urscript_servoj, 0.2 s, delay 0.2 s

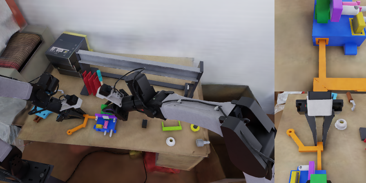R joints 56 125 90 0 -31 -22, 252 135 107, -4 87 -50, 100 5 1, 14. L joints -3 97 37 -19 54 77, 248 253 18, 5 -81 -59, -100 -7 0, 15. Camera -49 -39 673, 57 10 -81, 17 -99 0
servoj([0.9788, 2.1813, 1.5639, 0.0004, -0.5363, -0.3811]) # right
rq_move(217) # right
servoj([-0.0591, 1.6953, 0.6461, -0.3261, 0.9425, 1.3455]) # left
rq_move(214) # left

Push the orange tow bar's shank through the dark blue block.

servoj([0.9805, 2.2015, 1.5449, -0.0498, -0.5268, -0.3802]) # right
rq_move(255) # right
servoj([-0.1994, 1.6918, 0.6264, -0.1206, 0.8946, 1.1197]) # left
rq_move(254) # left
